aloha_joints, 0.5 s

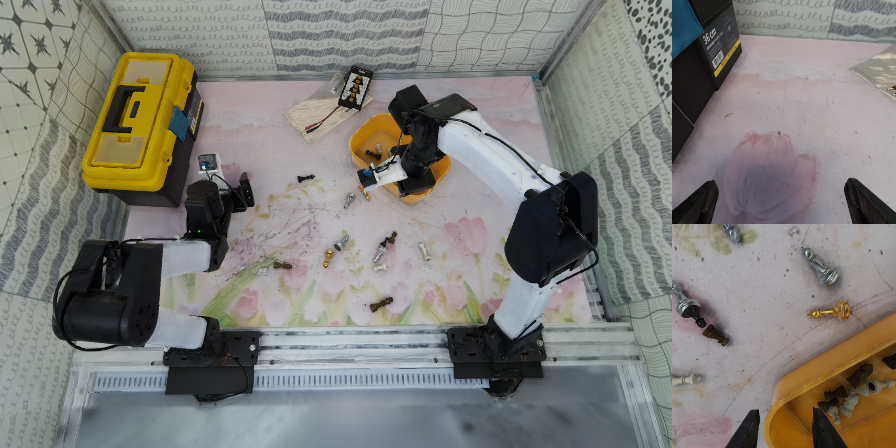R joints 26 110 93 -68 -7 -79, 333 -113 113, -1 15 -99, 97 26 3, 34. L joints -6 89 21 43 -11 -3, 378 293 76, 89 7 -44, 8 -100 0, 84. Camera -36 24 838, 36 1 -93, -1 -100 -2
[-0.109, 1.560, 0.358, 0.752, -0.185, -0.057, 1.00, 0.456, 1.926, 1.624, -1.191, -0.129, -1.373, 0.40]

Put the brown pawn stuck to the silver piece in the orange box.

[-0.109, 1.560, 0.358, 0.752, -0.185, -0.057, 1.00, 0.516, 1.833, 1.401, -1.166, -0.183, -1.766, 0.41]
